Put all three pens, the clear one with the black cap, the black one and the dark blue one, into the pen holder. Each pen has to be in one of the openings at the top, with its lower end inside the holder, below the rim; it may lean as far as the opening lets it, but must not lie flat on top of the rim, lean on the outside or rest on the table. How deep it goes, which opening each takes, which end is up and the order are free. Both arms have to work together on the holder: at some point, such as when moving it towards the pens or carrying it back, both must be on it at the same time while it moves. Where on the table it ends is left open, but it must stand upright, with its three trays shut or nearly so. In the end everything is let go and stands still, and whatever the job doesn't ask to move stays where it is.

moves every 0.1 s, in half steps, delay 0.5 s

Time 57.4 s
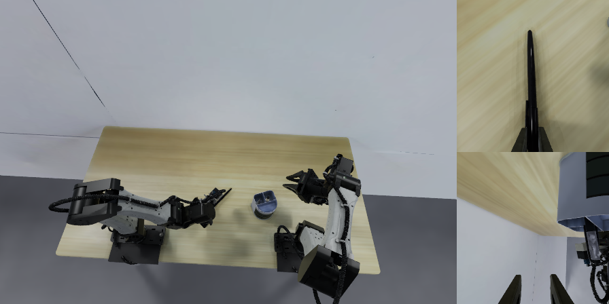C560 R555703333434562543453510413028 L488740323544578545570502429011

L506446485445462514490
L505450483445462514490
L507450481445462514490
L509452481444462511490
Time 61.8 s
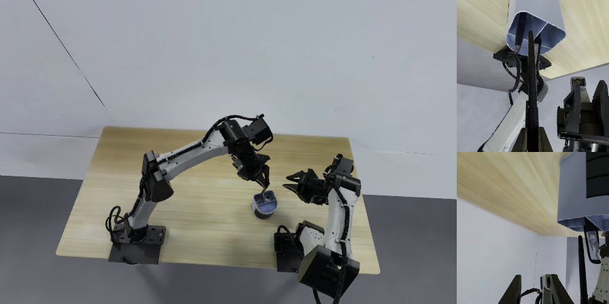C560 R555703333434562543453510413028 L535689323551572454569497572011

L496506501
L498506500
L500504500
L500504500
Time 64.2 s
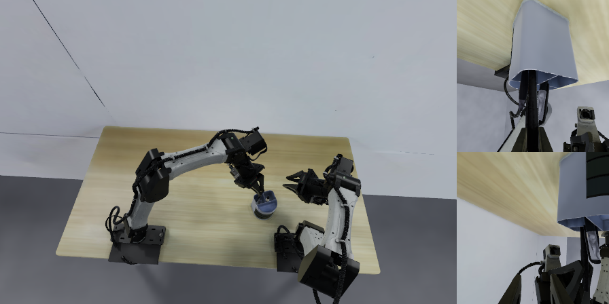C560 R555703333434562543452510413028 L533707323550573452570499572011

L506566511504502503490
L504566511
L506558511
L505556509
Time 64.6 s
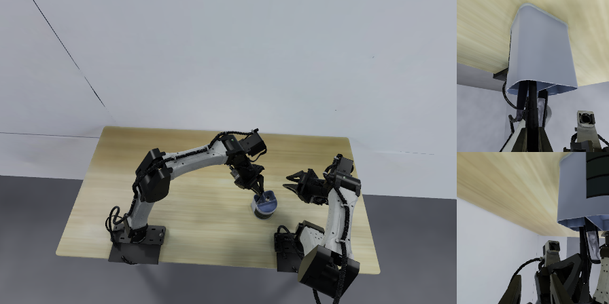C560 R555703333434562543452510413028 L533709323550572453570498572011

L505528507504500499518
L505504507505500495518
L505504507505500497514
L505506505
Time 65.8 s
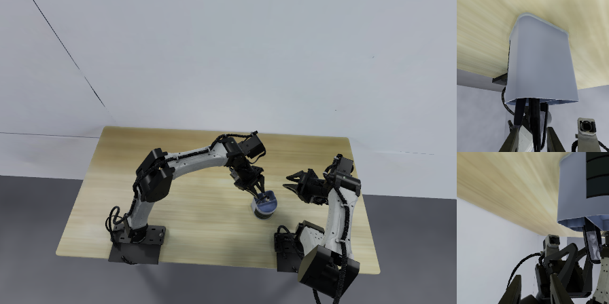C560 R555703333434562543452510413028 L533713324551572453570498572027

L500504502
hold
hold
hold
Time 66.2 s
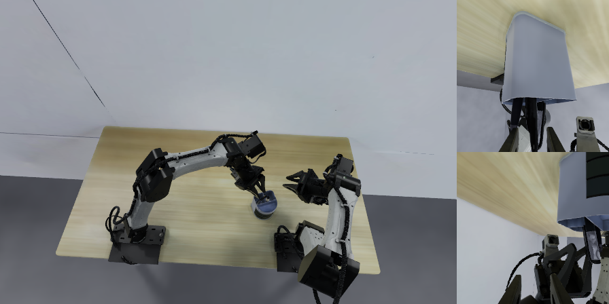C560 R555703333434562543452510413028 L534713324552572454569496572027

L485476504500502500500
L472450510500506500500
L461432518
L456416524
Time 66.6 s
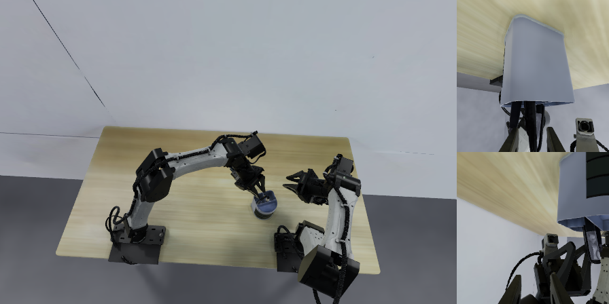C560 R555703333434562543452510413028 L534714325552572454569496572027

L457418518498502498500
L458428510
L465442503494504501500
L472450500494504501500
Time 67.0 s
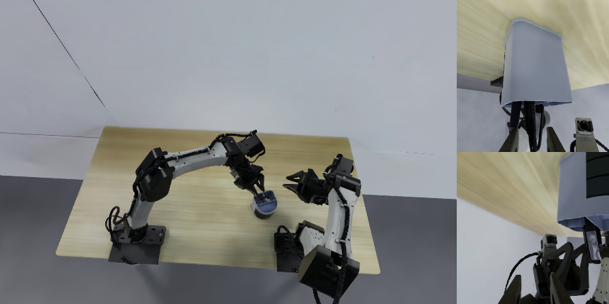C560 R555703333434562543452510413028 L533712326551573455570495571027

L476460498491504503500
L479468495490502502500
L481474495490502502500
L481482493487502504500
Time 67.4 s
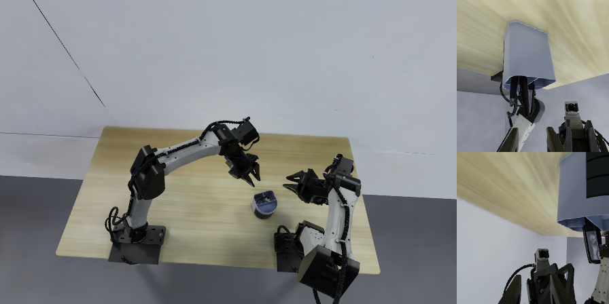C560 R555703333434562543452510413028 L529703332553573458569491572027

L483480493489502504500
L485480494490502502500
L487482494490502502500
L488482496490500502500
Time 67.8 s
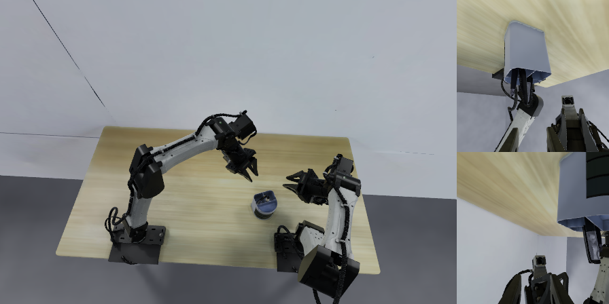C560 R555703333434562543452510413028 L526699335553574458569490572027

L491482493490502500500
L493486491490502500500
L494490487490502502500
L496490487490502502500
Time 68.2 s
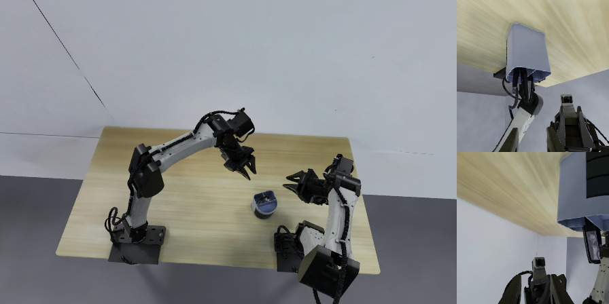C560 R555703333434562543452510413028 L525698336553574458569491572027

L496490487490502502500
L496490487490502502500
L496496489490502502500
L495504491491500503500
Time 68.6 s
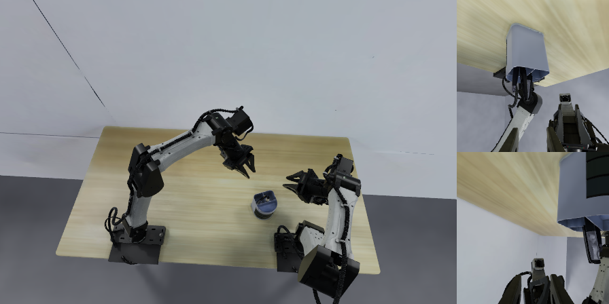C560 R555703333434562543452510413028 L524697337553574458569491572027

L499508496493500503500
L500510500
L500510502
L502510502
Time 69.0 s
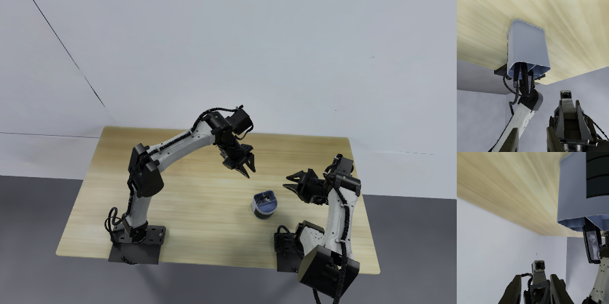C560 R555703333434562543452510413028 L524695336554573457569491572027

L502506502
L502504500
hold
hold
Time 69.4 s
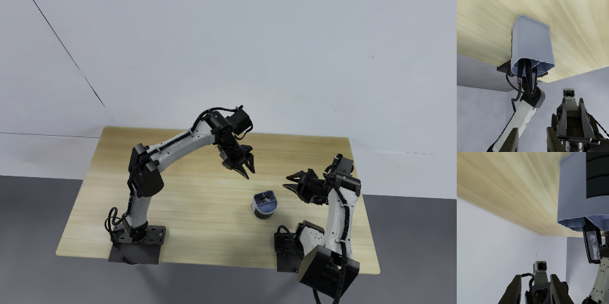C560 R555703333434562543452510413028 L523694335553572455569494572027

hold
hold
hold
hold
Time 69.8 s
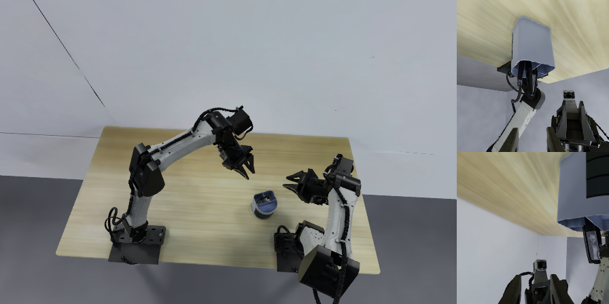C560 R555703333434562543452510413028 L523695335553572454569495572027

hold
hold
hold
hold
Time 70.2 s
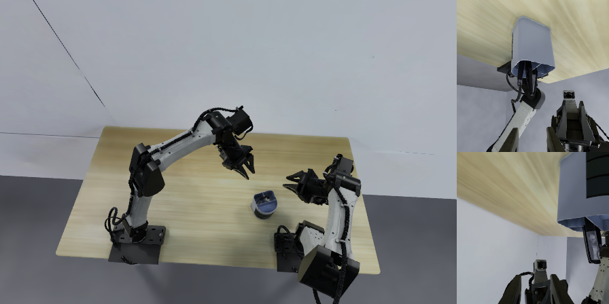C560 R555703333434562543452510413028 L523695335553572454569495572027

hold
hold
hold
hold
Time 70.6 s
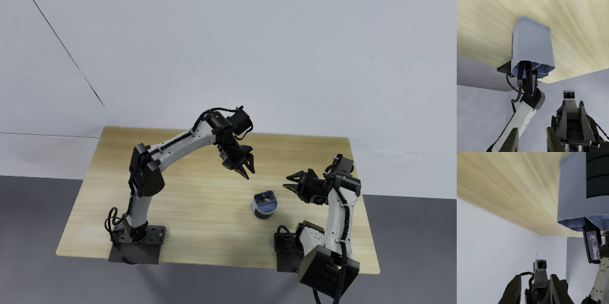C560 R555703333434562543452510413028 L523695335553572454569495572027

done
